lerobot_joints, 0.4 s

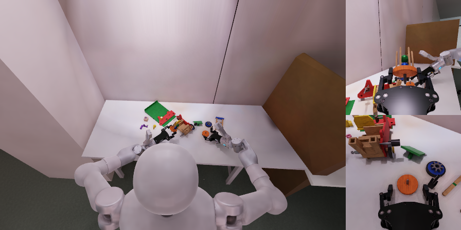R joints 40 55 -54 -75 51 13 29, 576 -259 28, 64 58 -50, 67 -74 0, 69. L joints -56 41 93 -81 -73 -47 -19, 505 11 179, 47 -81 34, -87 -50 1, 53. Camera -122 -31 1109, 63 4 -78, 4 -100 -1
{"right_j1.pos": 39.7, "right_j2.pos": 55.3, "right_j3.pos": -53.5, "right_j4.pos": -75.0, "right_j5.pos": 51.2, "right_j6.pos": 12.9, "right_j7.pos": 28.9, "right_grip.pos": 100, "left_j1.pos": -55.9, "left_j2.pos": 41.4, "left_j3.pos": 93.0, "left_j4.pos": -81.3, "left_j5.pos": -73.3, "left_j6.pos": -46.6, "left_j7.pos": -18.6, "left_grip.pos": 77}

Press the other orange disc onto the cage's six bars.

{"right_j1.pos": 40.7, "right_j2.pos": 53.0, "right_j3.pos": -54.1, "right_j4.pos": -72.8, "right_j5.pos": 50.3, "right_j6.pos": 12.6, "right_j7.pos": 28.8, "right_grip.pos": 100, "left_j1.pos": -55.9, "left_j2.pos": 41.4, "left_j3.pos": 93.0, "left_j4.pos": -81.3, "left_j5.pos": -73.3, "left_j6.pos": -46.6, "left_j7.pos": -18.6, "left_grip.pos": 60}
